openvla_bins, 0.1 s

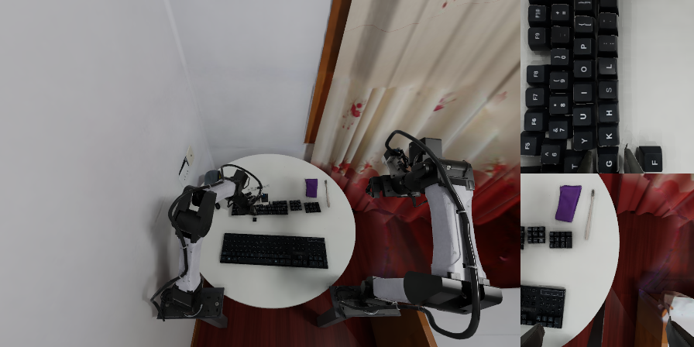R 407 55 686, -1 23 97, 100 -4 2, 92. L -27 181 982, 50 57 65, 2 75 -67, 22. Camera 883, -2 -65 -76

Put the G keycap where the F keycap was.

128 128 128 128 128 128 255 128 128 128 128 128 128 84
